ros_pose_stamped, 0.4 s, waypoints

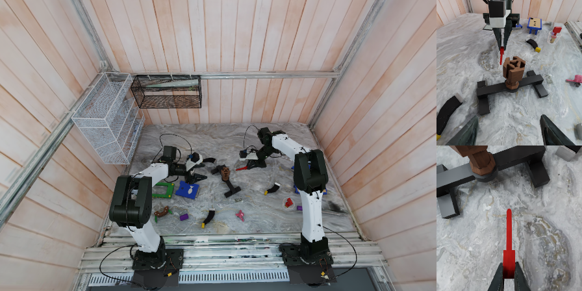R 405 -112 50, -11 53 -84, 99 13 -4, 11. L 344 122 115, 14 -91 -40, -98 -17 6, 67. Camera -117 59 880, 63 -1 -78, -2 -100 0
right_pose: {position: {x: 0.4050, y: -0.1118, z: 0.0496}, orientation: {x: -0.636, y: -0.718, z: -0.172, w: 0.225}}
right_gripper: {position: 0.0112}
left_pose: {position: {x: 0.3436, y: 0.1222, z: 0.1148}, orientation: {x: 0.651, y: -0.527, z: 0.403, w: 0.369}}
left_gripper: {position: 0.0673}

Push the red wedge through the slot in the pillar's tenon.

right_pose: {position: {x: 0.3994, y: -0.1002, z: 0.0400}, orientation: {x: -0.552, y: -0.758, z: -0.181, w: 0.296}}
right_gripper: {position: 0.0000}
left_pose: {position: {x: 0.3520, y: 0.0808, z: 0.0981}, orientation: {x: 0.564, y: -0.571, z: 0.410, w: 0.434}}
left_gripper: {position: 0.0663}
